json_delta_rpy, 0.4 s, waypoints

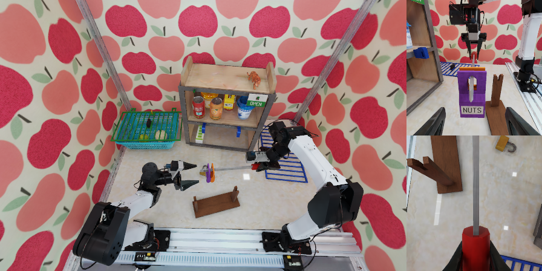R 274 -185 179, -7 41 -91, 99 16 0, 27. L 224 99 198, 16 -99 1, -99 -16 -3, 69. Camera -94 55 867, 62 1 -78, 2 -100 0

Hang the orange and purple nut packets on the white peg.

{"right": {"position": {"x": -0.1, "y": 0.0, "z": 0.0}, "grip": 0.00}, "left": {"position": {"x": 19.5, "y": -61.1, "z": 8.3}, "rotation": {"roll": -5.2, "pitch": -0.3, "yaw": 1.1}, "grip": 0.75}}
